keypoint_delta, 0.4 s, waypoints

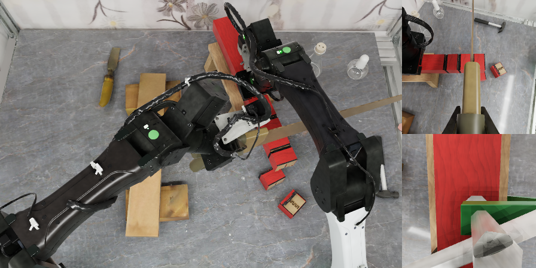R 121 834 488, -11 94 32, 95 0 32, 50. L 68 699 286, 63 74 23, 32 2 -95, 24. Camera 958, -1 92 40, 100 1 0

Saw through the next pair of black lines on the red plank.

R500507501541501511463501485 L500494499493499524508500478
